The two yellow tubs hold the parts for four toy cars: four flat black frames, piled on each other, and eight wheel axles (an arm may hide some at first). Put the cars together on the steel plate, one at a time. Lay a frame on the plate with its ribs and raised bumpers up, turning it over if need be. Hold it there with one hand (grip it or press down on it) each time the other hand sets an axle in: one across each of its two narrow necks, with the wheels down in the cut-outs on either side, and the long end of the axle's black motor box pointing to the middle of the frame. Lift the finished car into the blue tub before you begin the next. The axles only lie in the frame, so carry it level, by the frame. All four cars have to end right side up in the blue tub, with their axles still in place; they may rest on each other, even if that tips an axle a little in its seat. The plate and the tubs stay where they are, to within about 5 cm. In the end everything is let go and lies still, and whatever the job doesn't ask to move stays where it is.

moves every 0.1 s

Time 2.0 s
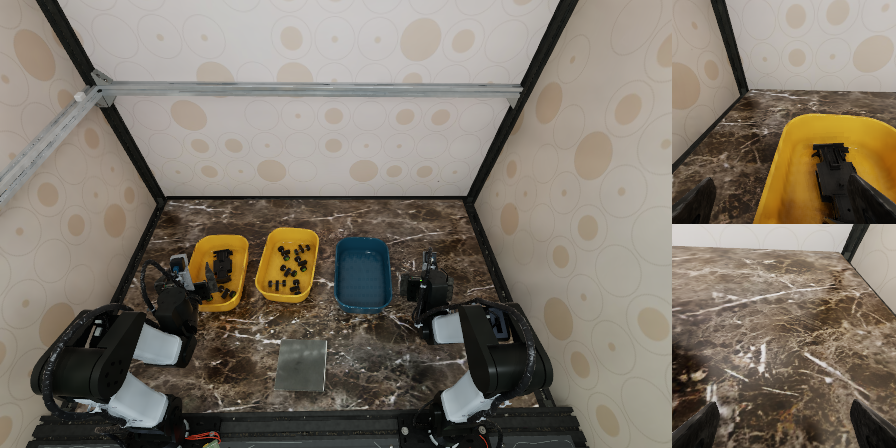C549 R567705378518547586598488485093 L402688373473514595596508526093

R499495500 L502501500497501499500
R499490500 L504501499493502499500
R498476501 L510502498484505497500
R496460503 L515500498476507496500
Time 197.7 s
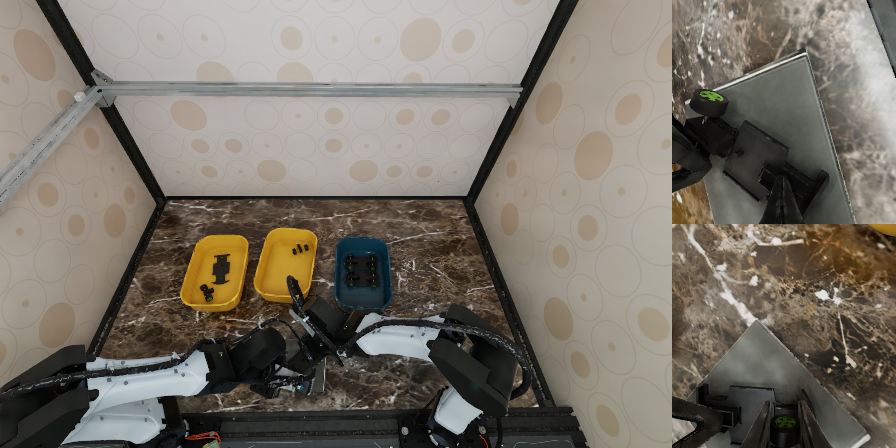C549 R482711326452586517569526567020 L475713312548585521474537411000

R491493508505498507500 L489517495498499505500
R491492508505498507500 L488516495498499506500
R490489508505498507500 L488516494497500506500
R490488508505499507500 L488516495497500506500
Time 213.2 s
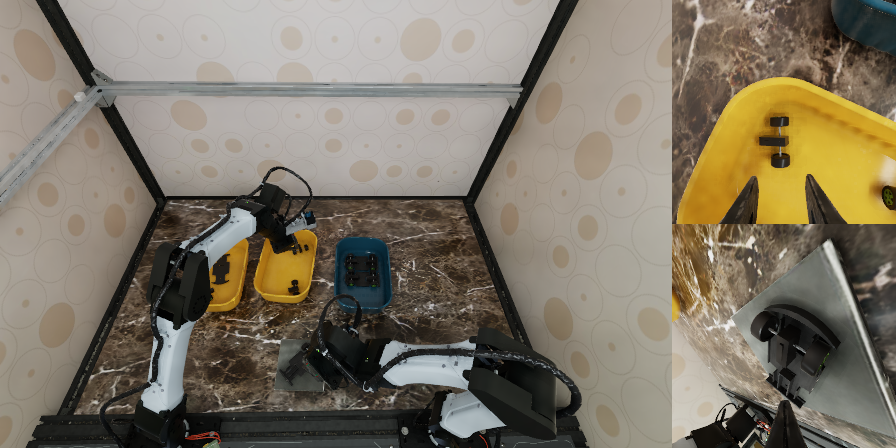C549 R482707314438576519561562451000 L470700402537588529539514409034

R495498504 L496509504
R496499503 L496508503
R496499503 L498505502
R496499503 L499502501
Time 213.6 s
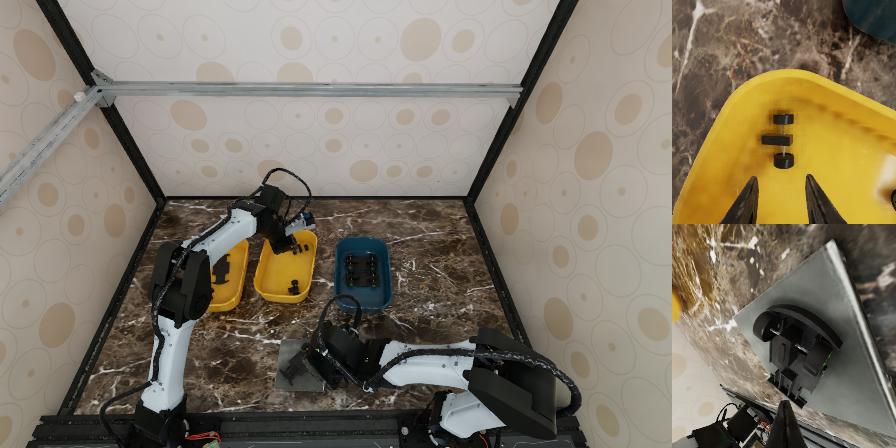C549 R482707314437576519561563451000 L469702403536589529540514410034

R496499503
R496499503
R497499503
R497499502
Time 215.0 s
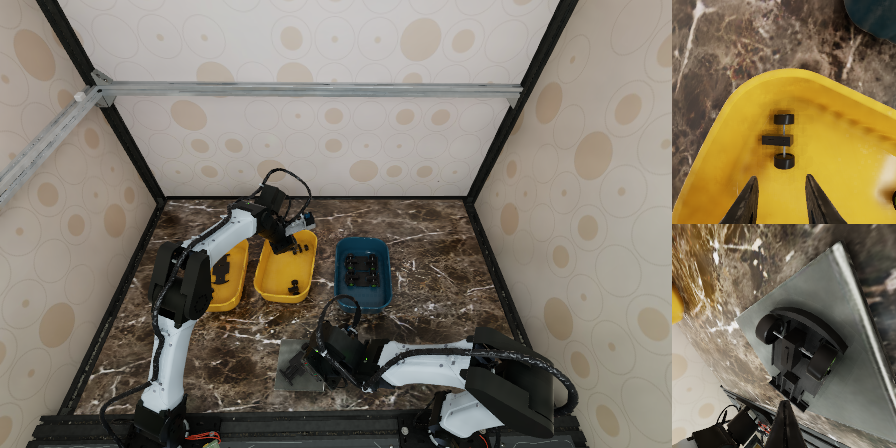C549 R481707315437575520561563452000 L469702403535589530541514410034

R498498501 L501507500
R499498501 L501511500
R499498501 L502515501500501500500
R498498501 L502516502
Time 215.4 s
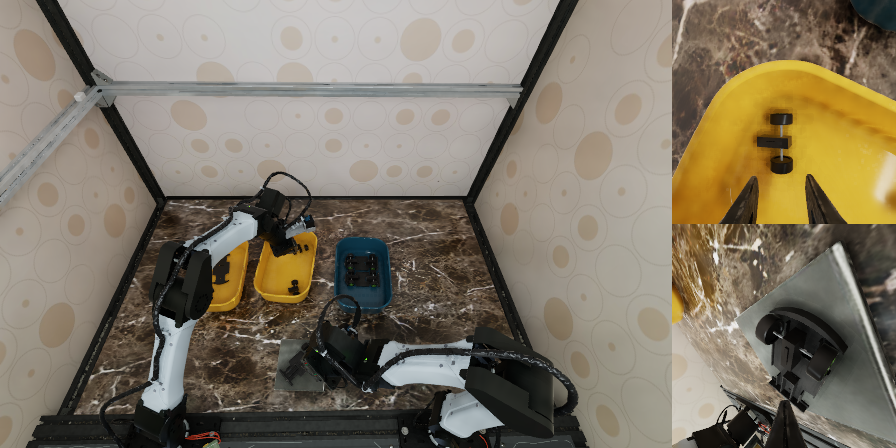C549 R481707315437575520561563452000 L469706403535589529541513410034

R498498501 L502516503
R498498501 L502516504
R498498501 L502513505
R499498500 L502511505
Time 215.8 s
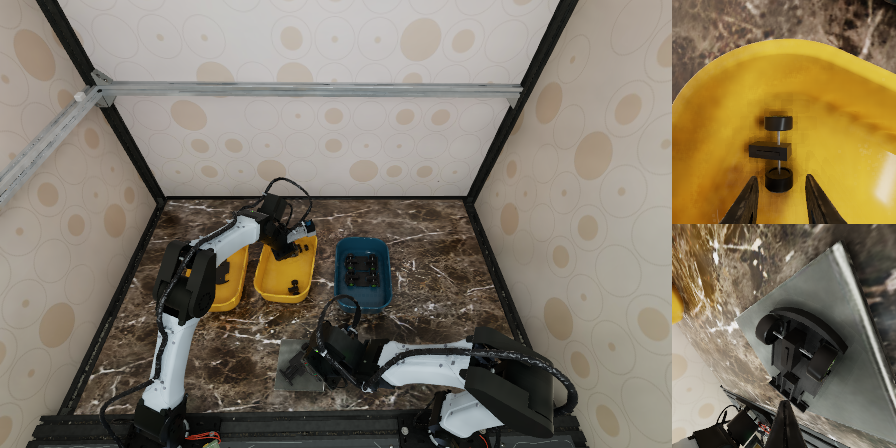C549 R481707315437575520561563452000 L469711403535589528541513410034

R499498501 L502507504
R499498501 L502504504
R499498501 L501501503
R499498501 L501500502
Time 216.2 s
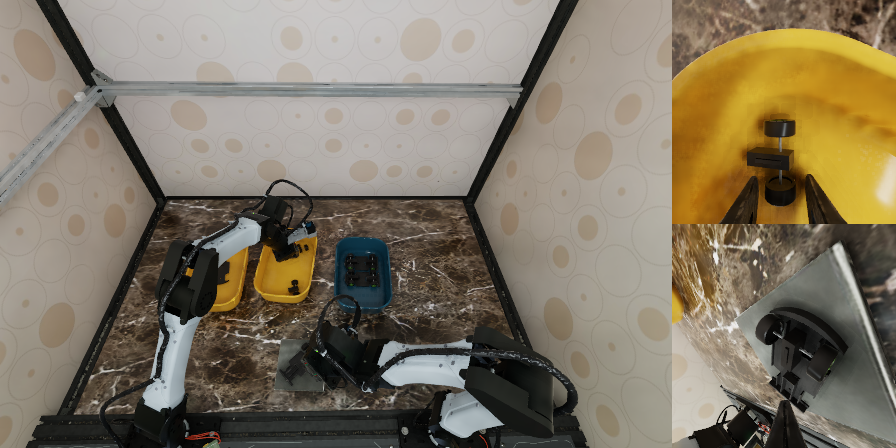C549 R481707315437575520561563452000 L469713404535589529541513410034

R499498501 L501499502
R499498501
R499498500
R499498500
R499498500
R499498500
R499498500 L501498501
R499498500 L501498501
R499498500 L501498501
R499498501 L501498501
R499498501 L501498501
R499498501 L500498501
R499498500 L501498501
R499498500 L501498501
L501498501
L501498501
L501498501
L501498501
hold
L501498501
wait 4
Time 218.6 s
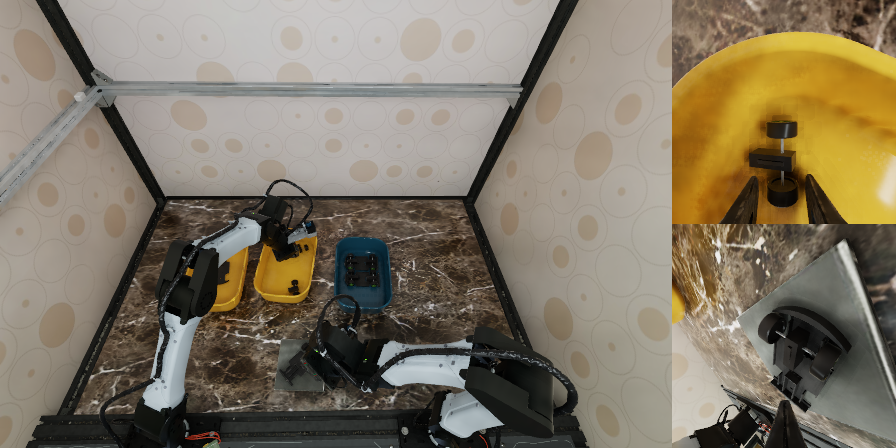C549 R481707315437575520561564452000 L469713404535589529540514410034

hold
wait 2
L500500500500501500495
L500500500500501500495
L500500499500500500493
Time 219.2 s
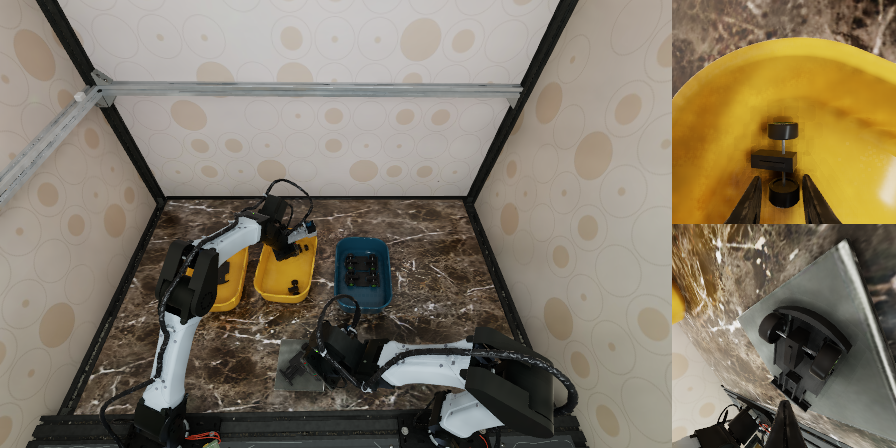C549 R481707315437575520560564452000 L470713404536589530540514409029

L500501499500500500493
L500501499500500500493
L500501499499500500493
L500501499499500500493
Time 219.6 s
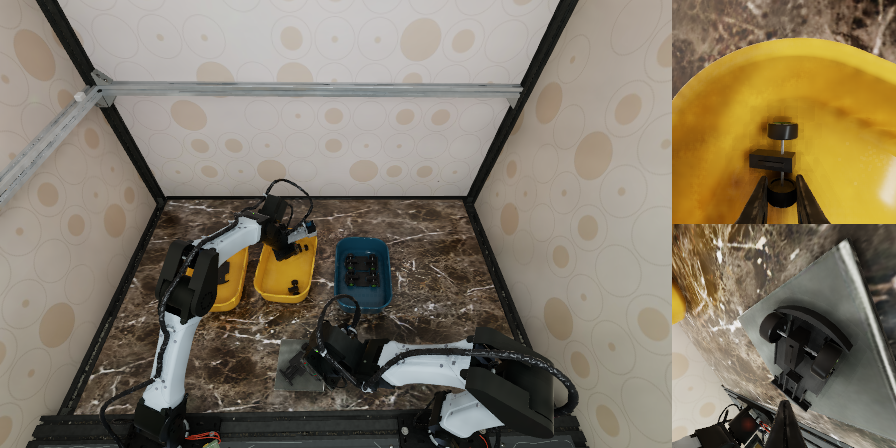C549 R481707315437575520560564452000 L470713405536589530540514409020

L500501499500500500493
L499501498499500500495
L499501498499500500495
L499501498499500500506
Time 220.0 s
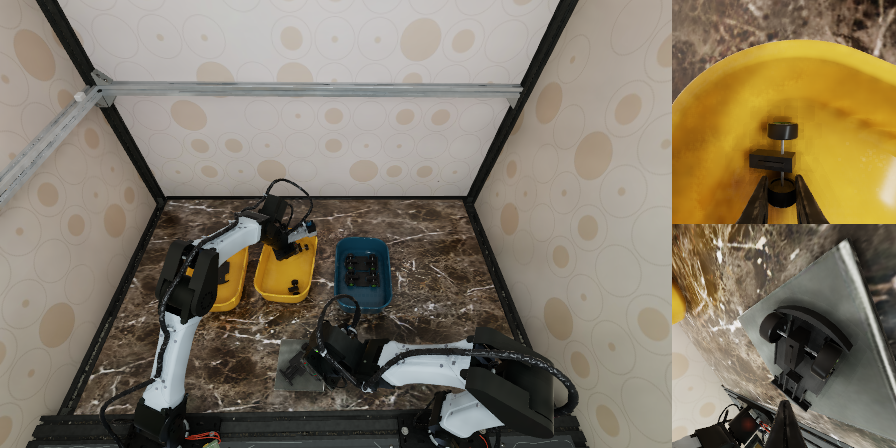C549 R481707315437575520560564452000 L470713405536588530540514409020

L499501498
L499501498
L499501498
L499501498
L499502498
L500497497
L500492496
L501481495
L501469494
L502452493
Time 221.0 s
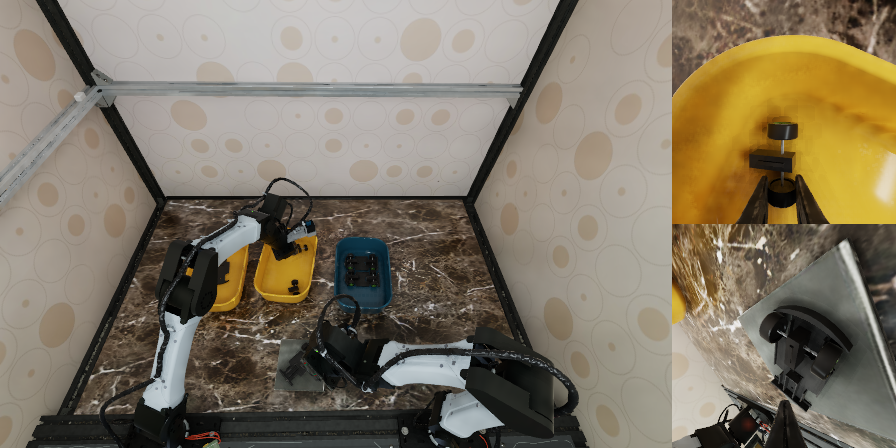C549 R481707315437575520560564452000 L469712404536589528540512409020

L503438492
L502430486503501500500
L499426479503502500500
L493436466503506500500
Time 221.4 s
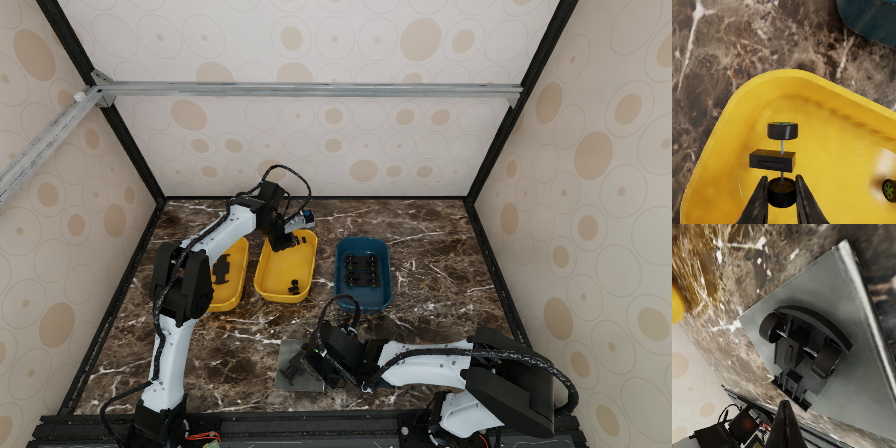C549 R481707315437575520560564452000 L468698402535590527539512409020

L490448456503509501500
L484467437503515502500
L480482424503519502500
L480489419504523502500
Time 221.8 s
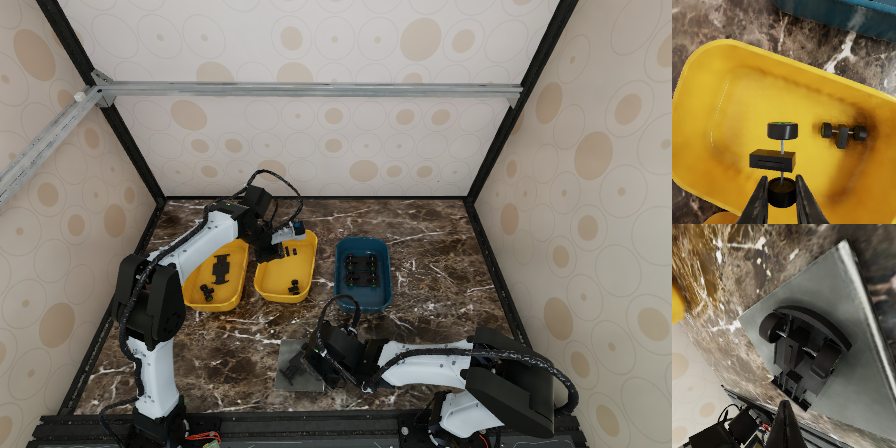C549 R481707315437575520560564452000 L462691382536591521527511404020

L485487423507526500500
L492485429509528498500
L496487430509528497500
L502490426509531497500
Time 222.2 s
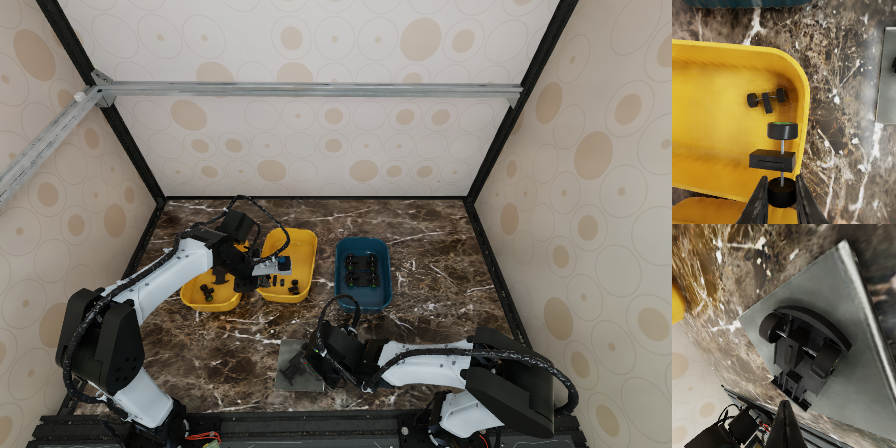C549 R481707315437575520560564452000 L457689358540590515503515401020

L508493420508535497500
L514495416507539497500
L516496413506542497500
L517501416504543497500
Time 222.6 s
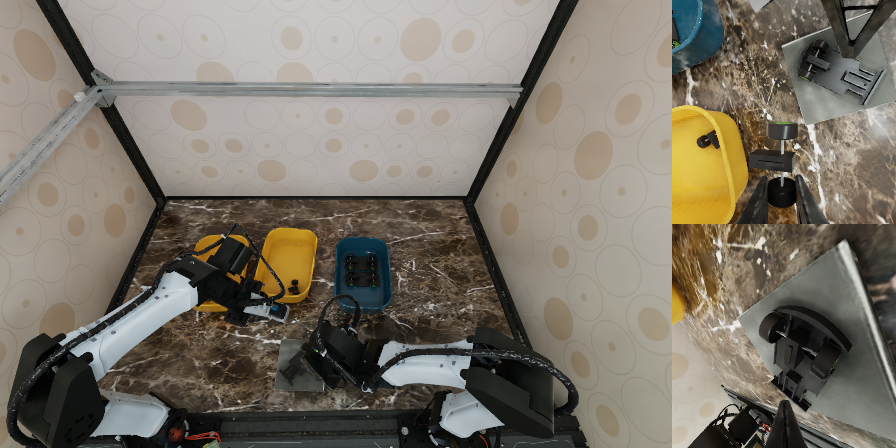C549 R481707315437575520560564452000 L461687337546589507471523407020

L517505418503543497500
L514513436501535497500
L511519450500528498500
L509528472500518498500
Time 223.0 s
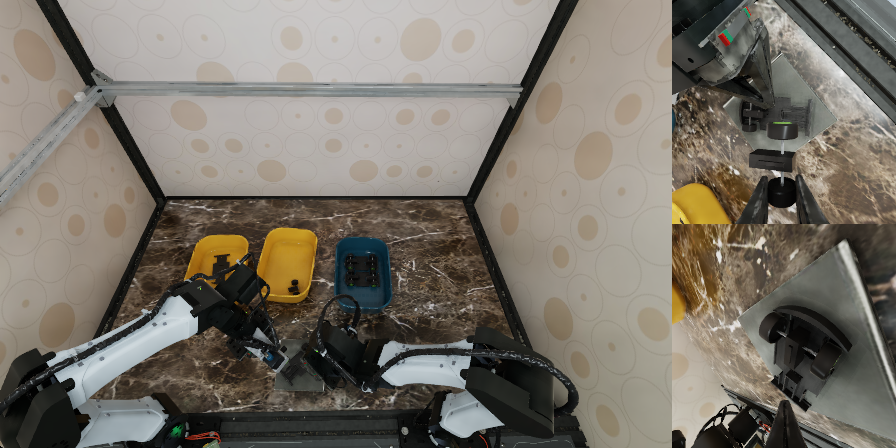C549 R481707315437575520560564452000 L466691316547588490437526427020

L510535487501511498500
L510538497500506498500
L511538501500504498500
L511529502501503497500
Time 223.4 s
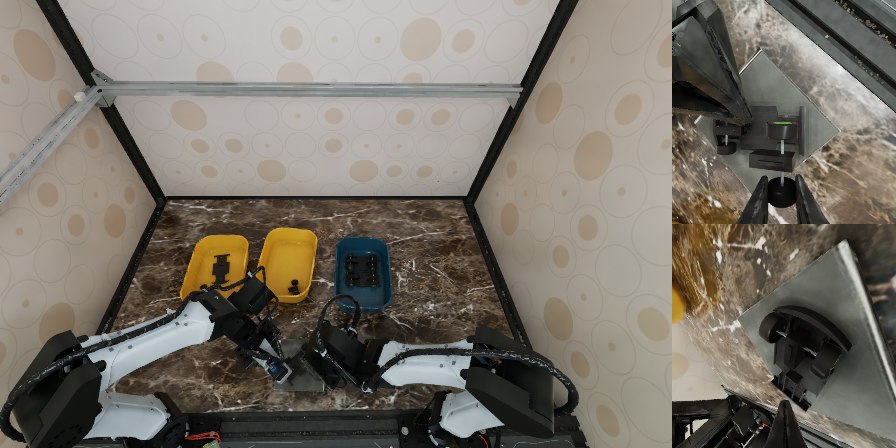C549 R481707315437575520560564452000 L468703316546588487433524430020

L510522501502502497500
L508515499501502497500
L506511497500502498500
L503508495
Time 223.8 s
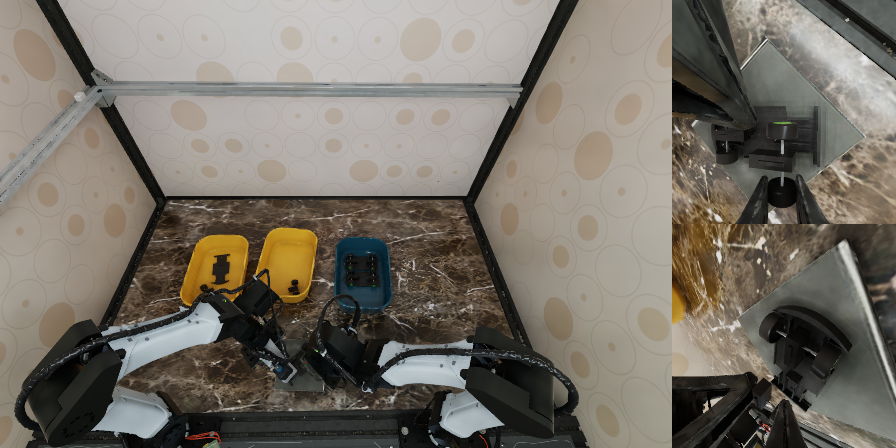C549 R481707315437575520560564452000 L470707318547587488433527431020

L501506492
L499504491
L498504490
L498505489
L498505489
L498505489
L498504489
